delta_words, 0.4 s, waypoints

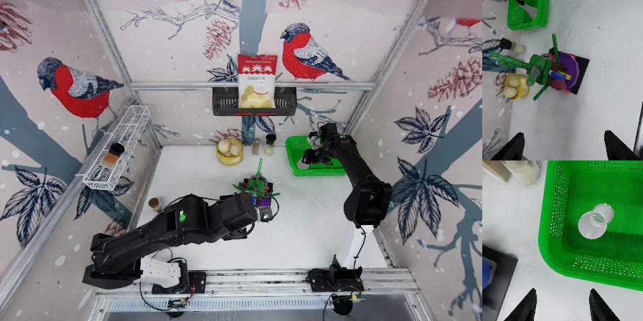R 334 722 612, -18 90 40, 98 13 16, 52. L 1 563 264, 35 76 55, 16 54 -83, 74. Camera 901, 0 76 65, 100 -1 0

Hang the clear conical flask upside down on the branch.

R right 30 down 30 away 72 tipaway 5 cw 8 tipright 7 open 1 L right 46 down 65 near 26 tipnear 18 ccw 8 tipright 19 open 16
